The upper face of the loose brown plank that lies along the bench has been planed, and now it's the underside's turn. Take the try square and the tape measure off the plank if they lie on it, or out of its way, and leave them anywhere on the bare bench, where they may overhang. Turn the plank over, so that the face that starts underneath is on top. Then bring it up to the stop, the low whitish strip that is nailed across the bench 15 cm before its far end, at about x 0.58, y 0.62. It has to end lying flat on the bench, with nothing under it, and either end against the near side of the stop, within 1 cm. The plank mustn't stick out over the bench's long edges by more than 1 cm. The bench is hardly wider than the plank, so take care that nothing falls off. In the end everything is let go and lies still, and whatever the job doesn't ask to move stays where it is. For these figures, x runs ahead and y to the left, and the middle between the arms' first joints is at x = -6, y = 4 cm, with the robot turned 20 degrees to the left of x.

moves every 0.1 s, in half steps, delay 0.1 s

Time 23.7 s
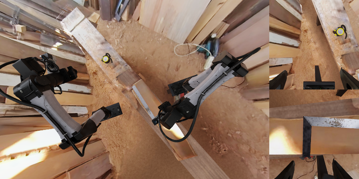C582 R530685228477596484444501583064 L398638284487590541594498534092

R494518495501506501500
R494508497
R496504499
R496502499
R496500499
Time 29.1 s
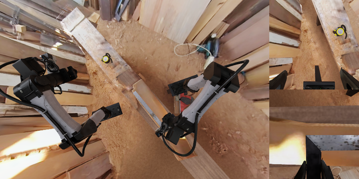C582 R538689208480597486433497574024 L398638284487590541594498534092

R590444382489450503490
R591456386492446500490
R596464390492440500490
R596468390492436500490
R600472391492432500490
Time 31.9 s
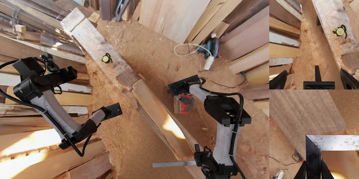C582 R583688162503596472401500488024 L398638284487590541594498534092

R500492500
R500492500
R501492499
R500492500
R500494500
R500494500
R500494500
R500494500
R500494500
R507496495500494500490
R512498492500488500490
R527508481497474500490
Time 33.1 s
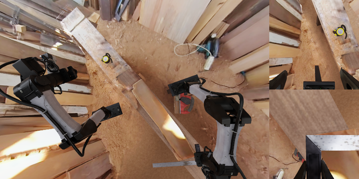C582 R583687162504596472401500487024 L398638284487590541594498534092

R541522475500460500490
R558534468503446500490
R567536461503434500490
R567540464501434499490
R566542465499434499490
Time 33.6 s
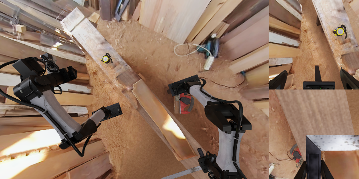C582 R592690156511596475408500460024 L398638284487590541594498534092

R558552471500448500490
R550562475501460499490
R536568484501474499490
R526570486500486497490
R514558494501494499490
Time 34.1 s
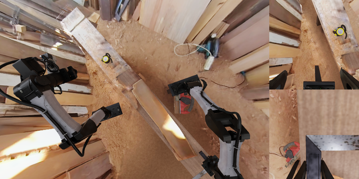C582 R602700149518596478423500436024 L398638284487590541594498534092

R509556505
R504554514508498500490
R502550515508498500490
R501544520508498500490
R502536518508498500490
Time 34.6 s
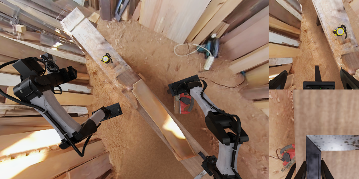C582 R603705147518595476424498435024 L398638284487590541594498534092

R502534518508500500490
R502530518507500498490
R502530518507500498490
R502530518508500500490
R501526517507500498490
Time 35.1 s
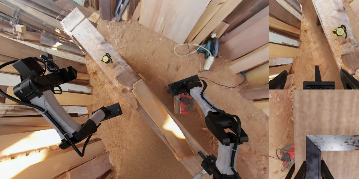C582 R603706147518595476424498435024 L398638284487590541594498534092

R502526515507500498490
R502526515507500498490
R502526515507500498490
R502526515507500498490
R502526515507500498490
R501524514507500498490
R501518511
R500512506
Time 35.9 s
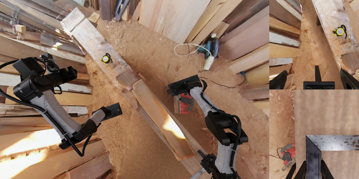C582 R604708149519596478425500434024 L398638284487590541594498534092

R499508504
R499508504
R500506503
R500508503
R499508504
R500506503
R499506504
R500506503
R500508503
R499508504
R499506504501500501521 L503506505500504500487
R499506504501500501521 L506514511500508500487
R499506504501500501518 L513532525503520500493
R499508504 L520544537506532500500
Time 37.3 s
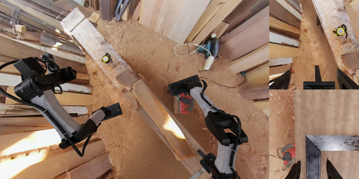C582 R604708149519596478425500434043 L397640285487590541594498533079

R497504506 L534558549506546500500
R497500506 L543564557507556498500
R495484509 L549570560507564498500
R492468512 L549576562507566498500
R485452511500514500500 L549584565505568497500
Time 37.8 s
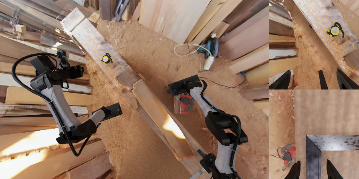C582 R604708149519596479425501434044 L402655297500588547600499502079

R479434505499526499500 L552584565507568495500
R470434495494552500464 L552584565507568495500
R461434487492574500464 L553580564508568497500
R452446484492594503484 L553580564508568497500
R444452479490606505485 L553580561508568497500
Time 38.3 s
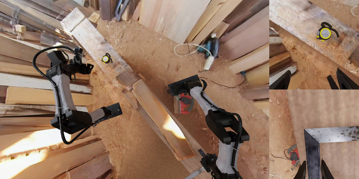C582 R602705151515597479413503452024 L408671309517587546595498468079

R441452476488614505485 L551578557508560497500
R440450474485618505490 L550576552508554497500
R440450474485620505490 L546564541507540495500
R443450471483620507490 L540554533505530494500
R443456465482616508490 L534536522504518496500
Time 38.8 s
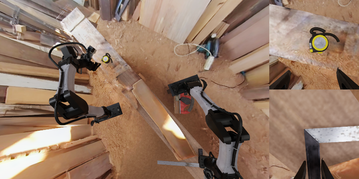C582 R593704150497597477401500514024 L414687320531586540580499440079

R441474464486614509490 L528526514503512494500
R432504483493608510490 L523514507503508494500
R433516475491598510490 L517510505501506496500
R442516481489576509490 L517508502500506494500
R450522487493560507490 L516506503500506494500
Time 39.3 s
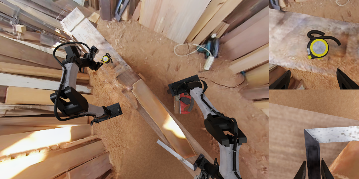C582 R587703145480596480426499567024 L417690322533585540578500437079

R457520494495540506490 L514506502501506496500
R464522498499528504490 L514506502501506496500
R466522505502520504490 L514504502501506496500
R469520505503516503490 L514504502501506496500
R471520506504514504490 L514504502501506496500
